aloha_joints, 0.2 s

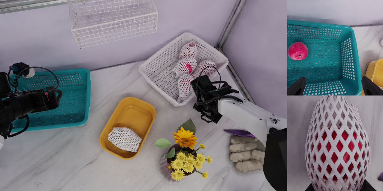R joints 4 112 75 -46 25 58, 387 -346 33, 15 -41 -90, -84 -54 10, 55. L joints -1 114 108 -45 15 0, 523 256 212, 62 -28 -74, -19 -96 20, 95. Camera 155 13 759, 46 -12 -88, -25 -97 0
[-0.010, 1.988, 1.888, -0.779, 0.264, 0.008, 0.99, 0.075, 1.951, 1.316, -0.795, 0.437, 1.020, 0.58]

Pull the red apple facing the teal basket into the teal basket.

[-0.010, 1.988, 1.888, -0.779, 0.264, 0.008, 0.99, 0.075, 1.952, 1.316, -0.795, 0.437, 1.017, 0.42]
